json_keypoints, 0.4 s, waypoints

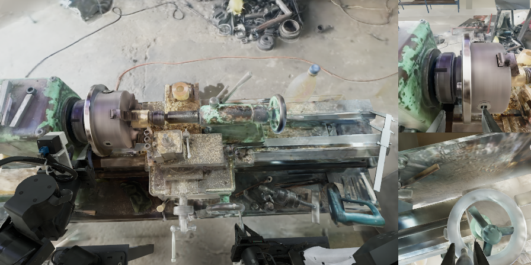R 87 -143 971, 75 18 -64, 0 96 27, 17. L 268 256 1227, 93 1 -38, 0 -100 -1, 35. Camera 70 -24 1766, 39 -1 -92, -4 -100 -1
{"right": {"points": [-2.5, -163.7, 1047.5, 87.3, -160.3, 965.8, 87.3, -124.9, 975.6]}, "left": {"points": [157.0, 254.8, 1272.3, 268.2, 228.3, 1226.5, 267.9, 283.3, 1227.2]}}

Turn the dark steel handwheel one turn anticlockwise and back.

{"right": {"points": [-3.0, -112.0, 1068.0, 86.3, -147.3, 994.6, 86.3, -119.8, 987.0]}, "left": {"points": [156.9, 254.8, 1272.2, 268.1, 228.1, 1226.5, 267.9, 283.6, 1227.1]}}
